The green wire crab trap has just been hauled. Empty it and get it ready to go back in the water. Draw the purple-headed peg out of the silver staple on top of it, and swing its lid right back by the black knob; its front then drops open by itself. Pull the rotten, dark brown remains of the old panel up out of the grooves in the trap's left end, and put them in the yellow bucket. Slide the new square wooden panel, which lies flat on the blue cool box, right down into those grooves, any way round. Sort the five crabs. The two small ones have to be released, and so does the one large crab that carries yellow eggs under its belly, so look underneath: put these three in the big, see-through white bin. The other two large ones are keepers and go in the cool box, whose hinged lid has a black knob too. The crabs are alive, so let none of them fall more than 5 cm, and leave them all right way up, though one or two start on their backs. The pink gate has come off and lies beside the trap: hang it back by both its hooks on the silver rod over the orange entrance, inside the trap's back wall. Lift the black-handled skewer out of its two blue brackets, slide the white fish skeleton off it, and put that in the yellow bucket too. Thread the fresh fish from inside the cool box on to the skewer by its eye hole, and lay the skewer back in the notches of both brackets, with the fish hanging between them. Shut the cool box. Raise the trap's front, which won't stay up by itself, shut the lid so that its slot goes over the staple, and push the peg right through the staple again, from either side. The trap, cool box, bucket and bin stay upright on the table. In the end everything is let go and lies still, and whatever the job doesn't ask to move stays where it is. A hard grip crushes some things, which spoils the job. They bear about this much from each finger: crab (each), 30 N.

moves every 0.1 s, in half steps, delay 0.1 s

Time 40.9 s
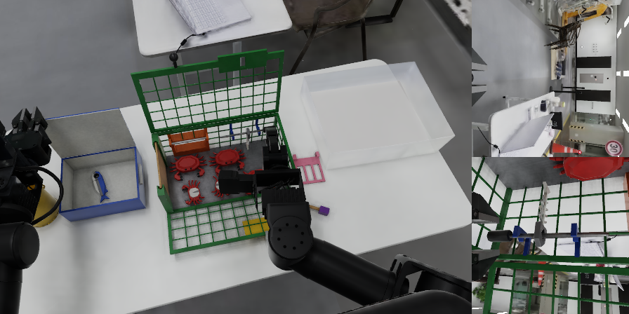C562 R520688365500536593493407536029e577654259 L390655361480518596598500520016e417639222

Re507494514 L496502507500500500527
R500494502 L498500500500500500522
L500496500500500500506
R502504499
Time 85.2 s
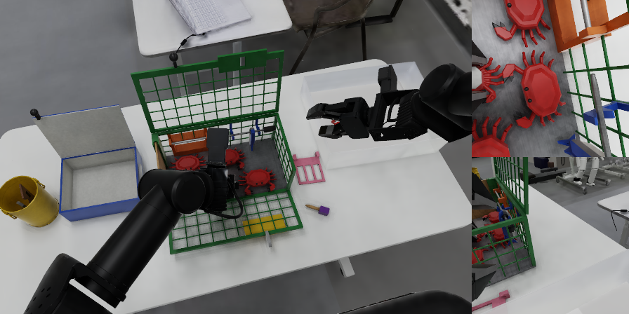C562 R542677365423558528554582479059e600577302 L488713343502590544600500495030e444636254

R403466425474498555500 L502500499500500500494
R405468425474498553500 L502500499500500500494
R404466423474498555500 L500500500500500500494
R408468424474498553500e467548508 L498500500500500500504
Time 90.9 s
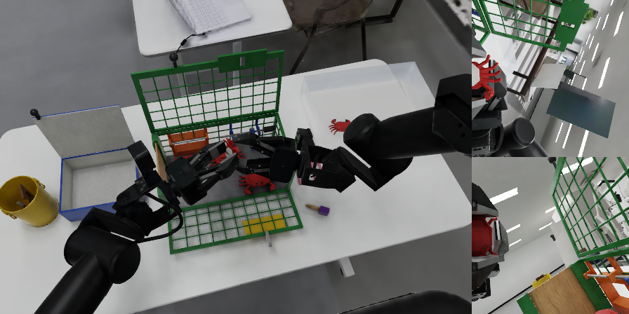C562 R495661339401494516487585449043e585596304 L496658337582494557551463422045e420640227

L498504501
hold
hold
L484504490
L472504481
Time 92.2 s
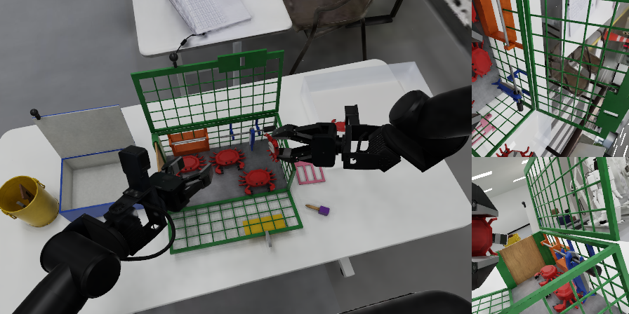C562 R522669349408532520523589462043e594579303 L477677340546541578588465466074e413635223

R613524569523506440500e542450479 L474558545460452537500e568528576
R608518570522506444500 L472560549459450539500e589528590
R607520566523504440500 L477568550466458531500
R611526567524504438500e498470493 L479574552471466526500
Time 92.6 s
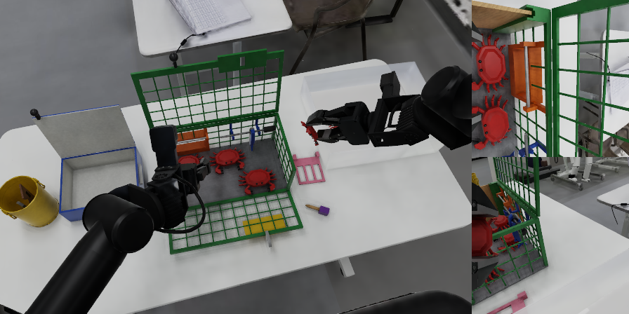C562 R546676364432566532560575474043e599569301 L469693348502572569599489509074e426639237

R610526562521504439500e497486497 L485564535482480516500
R608524564520506443500 L500540525495494503500
R608528562521504439500 L495520511
R612530565522504437500 L498506501
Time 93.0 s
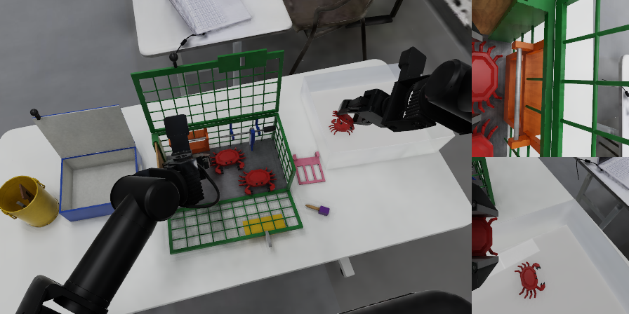C562 R570681378468583546588544481043e596566301 L467704355487579560598499522074e438639248

R607534557519504441500
R604536556518504445500
R573562537514502460500
R542586521508498475500
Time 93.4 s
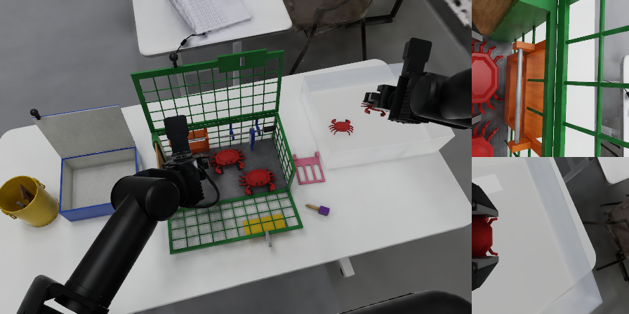C562 R592688391505581559598508481043e589574304 L467704355487579560598500522074e438639248

R522606501501498488500
R509606496
R498582493
R494556492
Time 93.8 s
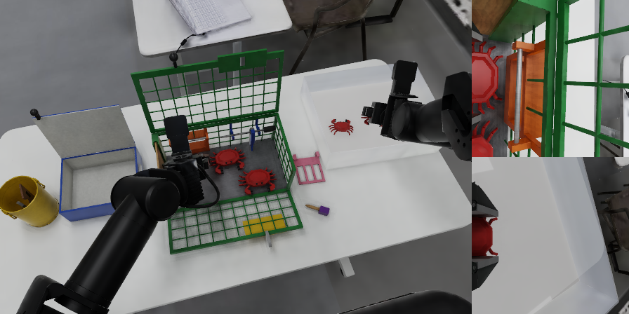C562 R596706392512579561598500481043e586593305 L467704355487579560598500522074e438639248

R496526499500500500514
R496510499500500500512
R496502499500500500509
hold
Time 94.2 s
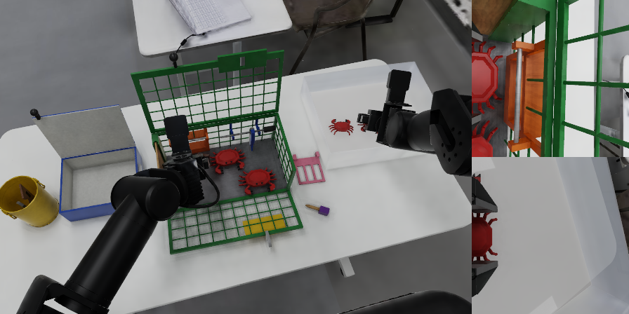C562 R596711392512579561598499481053e585599304 L467704355487579560598500522074e438639248

hold
hold
hold
hold
hold
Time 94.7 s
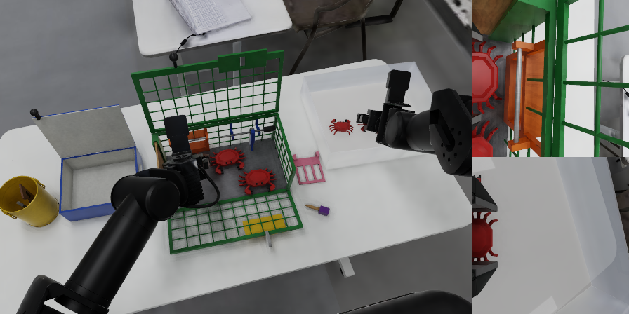C562 R596711392512579561598500481054e585598304 L467704355487579560598500522074e439639249

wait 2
R499482498 L499510506
R499462496 L499518512
R493418486509510515500 L498526516
R487386476518522527500 L497530520
R466382463527540556500 L496528517
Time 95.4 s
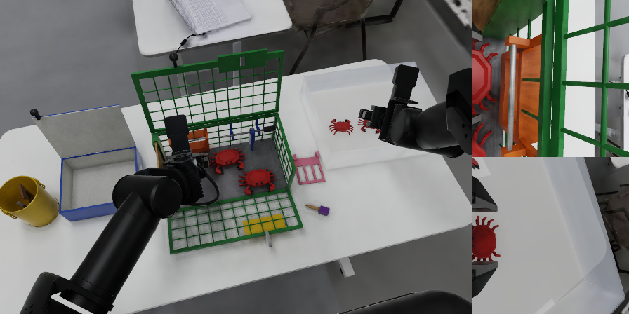C562 R595700389510577563597507476054e589587304 L466708358487578561598499522074e441638251

R447388454534554580500e592420471 L499522514
R448422444520554594500e616460454 L500512508500500502494
R443440447513548598500 L501504502500500502494
R455448450510550601500 L500502498498500500488
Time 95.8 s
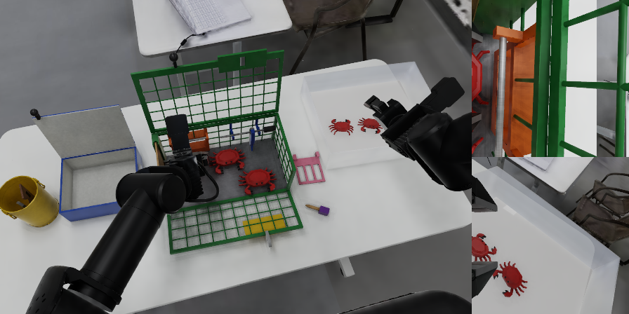C562 R586682379495566575562561451054e608574298 L465711361487578561598500522071e444637253

R451454449508546603500 L500502498498500500488
R453464449501546603500 L500502498500500500488
R456474446495544602500 L500502498500500500488e493492504
R458486444487542602500 L500502498500500500494e492490506
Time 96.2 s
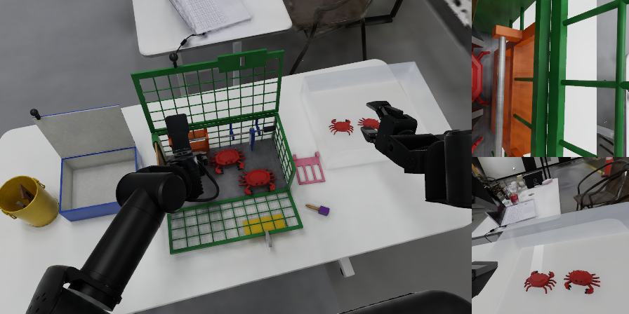C562 R577674370479554582494583444054e629580285 L465711361487579560598500522064e444637253

R461498443479538602500 L496502499500502502494
R464506444473536601500 L496502499500500500494
R465512442471534600500 L496502499500498500504
R465518442468532597500
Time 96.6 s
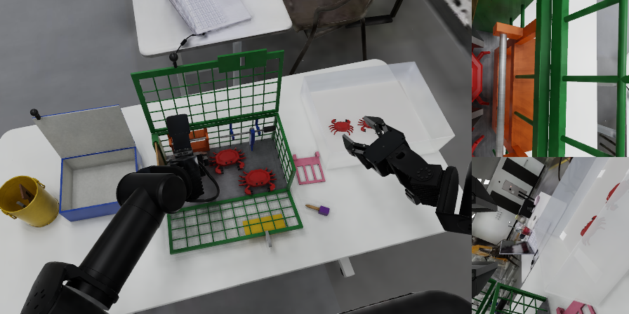C562 R565670357464542583421533449054e639591273 L466711361487578561598500521064e443636254

R465524440464532596500e501554486
R461526439458530595500e496556491
R456534436452528595500
R453532439450526593500
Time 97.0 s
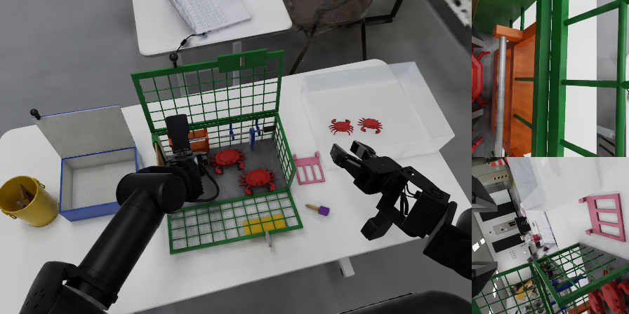C562 R557673347455535582415457471054e639600271 L465711361487578561598500522064e443636254

R449528438450524593500
R454522445455522584500
R458520453459520576500 Le494490507
R469512468471514552500 Le492490506
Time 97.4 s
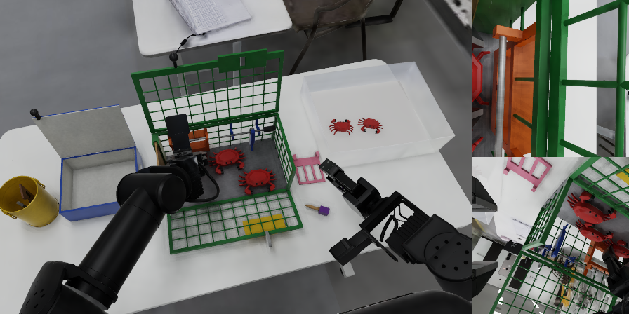C562 R548679336447531579459409508054e637607270 L465711361487578561597499522064e443636254

R482506479482508531500e502518484
R492504490492504515500e503512486
R503506497
R504504499
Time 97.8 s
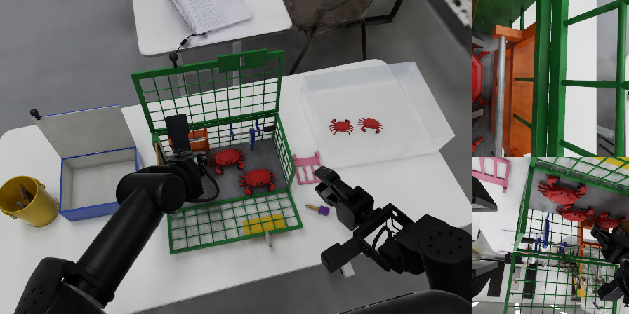C562 R544679332445528579480404520054e637610268 L465711361487578561598500522064e442635255

R504502501
R504502501
R504502501
R504502501
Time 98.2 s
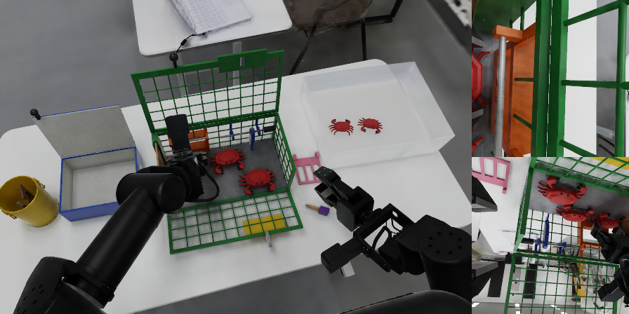C562 R544680332445528579480404520054e637611268 L465711361486578561598500522064e442635255

hold
hold
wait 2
L501486494
L502472490
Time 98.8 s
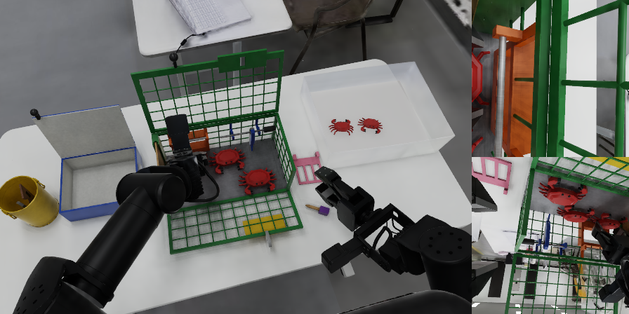C562 R544680332445528579480404520054e637611268 L465711360486579560598500522064e441635254

L508442477
L511416464
L515404448503502497500
L516398442503502495500
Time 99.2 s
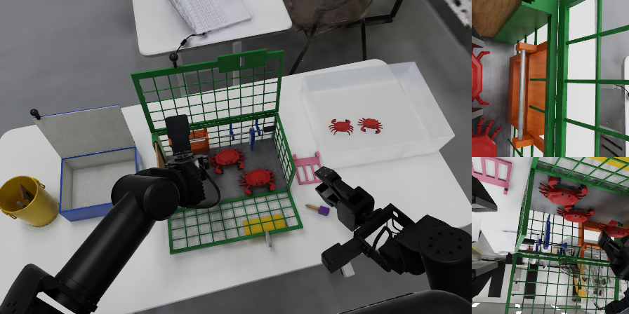C562 R544680332445528579480404520054e637611268 L467701352486580559598501522064e433635249

L514386460511500472500
L512380478517500449500
L497386497519498441500
L496394507519500439500e464502446
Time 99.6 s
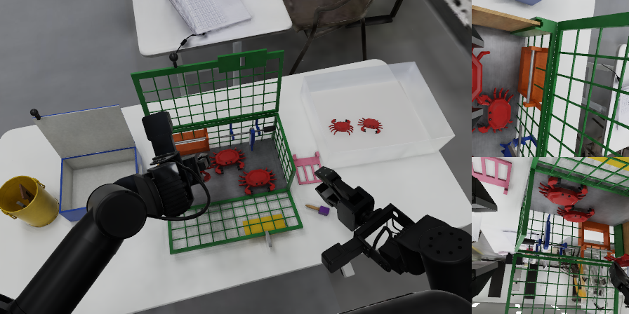C562 R544680332445528579480404520054e637611268 L471683343503578562596480520064e422635239

L492422508515498456500e480506462
L490448508509496473500
L497470505505498487500
L494480509
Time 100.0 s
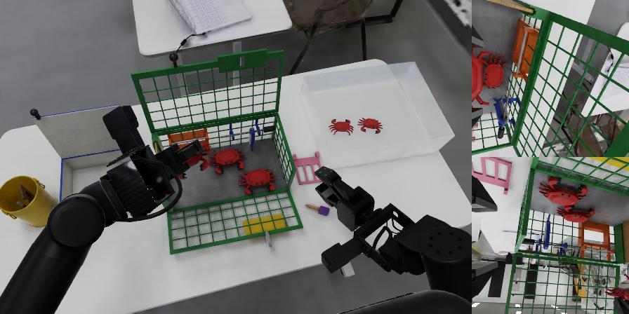C562 R544680332445528579480404520054e637611268 L472668343529568568583448517064e417635231

L496486507
L496486507
L496486507
L496486507
L499490506
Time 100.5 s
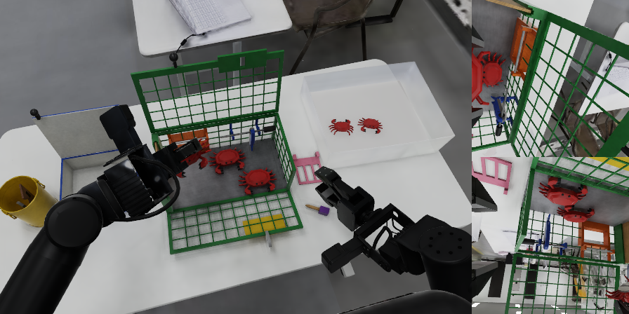C562 R544680332445528579480404520054e637611268 L472667343529567569583447517064e417635231

L499494504
L500496502
hold
hold
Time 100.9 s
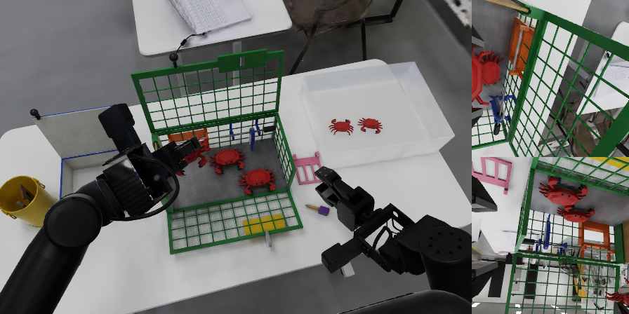C562 R544680332445528579480404520054e637611268 L471666344529566569583447517064e417635231

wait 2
L485504501499500504500
L471510499498500508500
L435526498496500516500
L410538496494500523500
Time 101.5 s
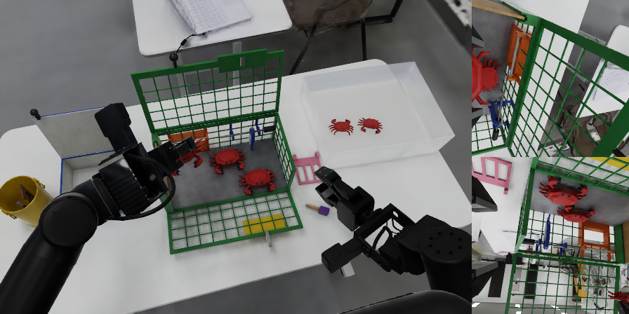C562 R544680332446528579480404520054e637611268 L467667344526568569585450517064e415633231

L390544496493500527500
L388546493493500527500
L382548494493498529500
L385548492493500529500
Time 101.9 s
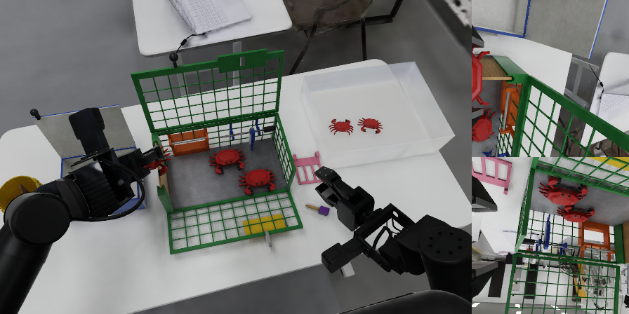C562 R544680332446528579480404520054e637611268 L446676343513574566593468518064e410628229

L385546492493500529500
L385546492493498527500
L393544492494498525500e496494499
L397544491492500525500e500498502
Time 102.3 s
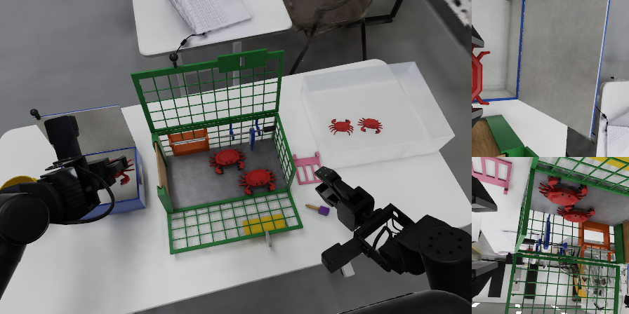C562 R544680332446528579480404520054e637611268 L425683343499577564597485519064e407624229

L430530493494500517500
L458520496498498510500
L482512498
L491508496
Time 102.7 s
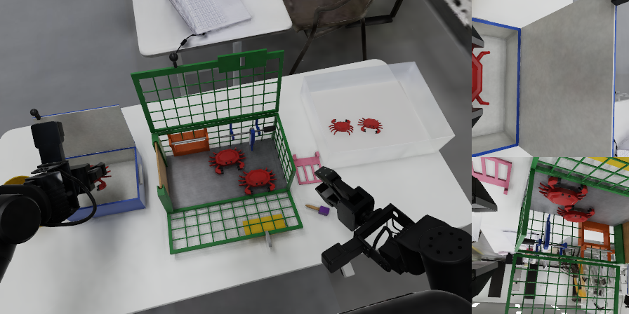C562 R544680332446528579480404520054e637611268 L409689342489578562598499519064e407624229

L497504495
L497504495
L499504498
L500504498
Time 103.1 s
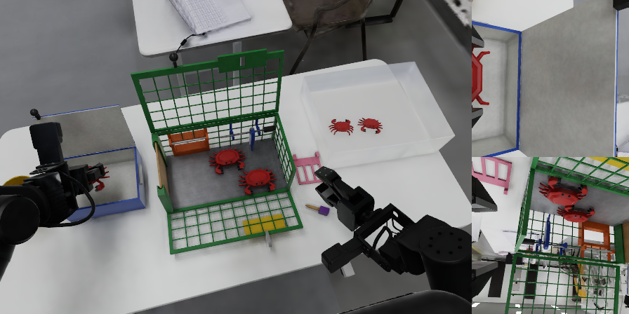C562 R544680332446528579480404520054e637611268 L408689342488578562598500519064e407624229

L500504498
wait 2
L499518498
L499534496
L502560490
L503574488
L502576484
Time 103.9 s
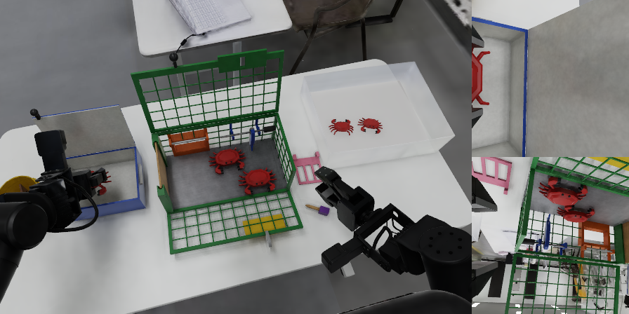C562 R544680332446528579480404520054e637611268 L408697341488578562598500519064e408626229

L501568486
L499550487
L500536490
L499518496498500500514
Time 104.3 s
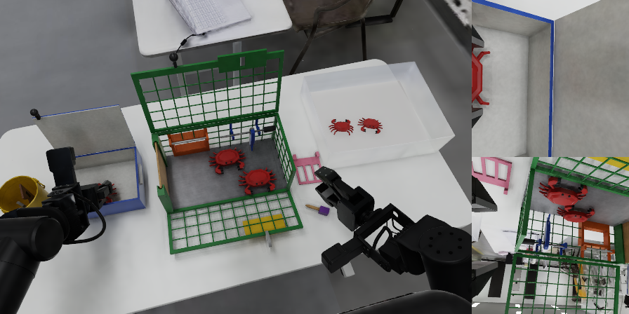C562 R544680332446528579480404520054e637611268 L407709339488578561598500519064e411630229

L502506499498500500509
L502500500500500500506
hold
hold
